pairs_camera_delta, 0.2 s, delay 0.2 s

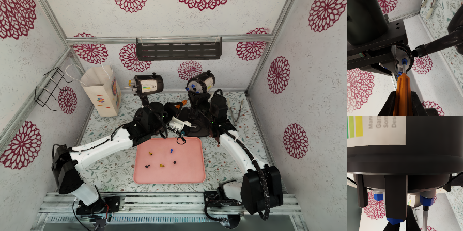R 80 -101 781, -55 -63 54, -14 71 69, 7. L 26 -43 750, 61 -48 63, -35 55 76, 20. Camera 894, -3 -61 -79

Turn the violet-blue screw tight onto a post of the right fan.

R: position x=+6 y=-2 z=+4 rotation rx=-0.4 ry=+1.7 rz=+1.6 grip=-7 | L: position x=-9 y=+7 z=-15 rotation rx=+0.0 ry=+1.3 rz=-0.8 grip=-20
